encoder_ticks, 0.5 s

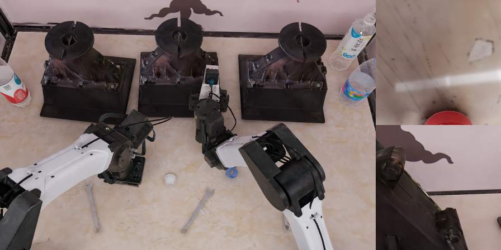R joints 35 135 70 58 38 5, 523 -69 87, 99 -7 -10, -7 -100 0, 9. L joints -33 102 61 -49 1 -25, 255 143 31, 2 -1 -100, -12 -99 0, 33. Camera 2 1 873, 43 -1 -90, 1 -100 2
2450,3584,2840,2708,2482,2103,9,1675,3207,2744,1494,2054,1764,33

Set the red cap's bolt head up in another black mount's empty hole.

2450,3584,2840,2708,2482,2103,0,1676,3210,2744,1499,2054,1758,29
